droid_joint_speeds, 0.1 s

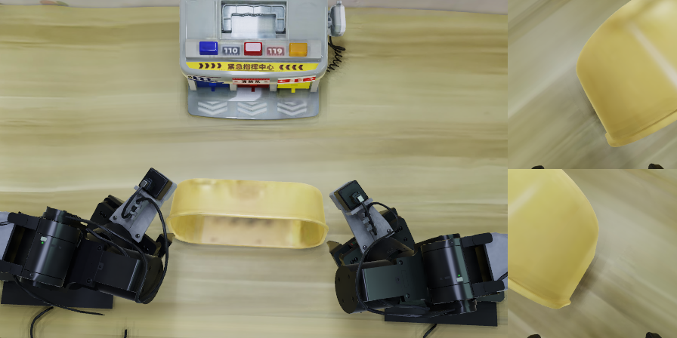R joints 101 44 38 -65 30 61, 49 -147 122, 43 36 -83, 59 -80 -4, 63. L joints -103 46 41 -69 -27 -65, 47 147 128, 40 -33 -85, -57 -82 5, 64. Camera -87 -10 1053, 24 1 -97, 4 -100 0

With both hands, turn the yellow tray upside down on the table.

[-1.08, -0.49, -0.01, 0.04, -1.08, -1.50, 0.26, 1.11, -0.37, 0.07, 0.00, 0.97, 1.55, 0.26]
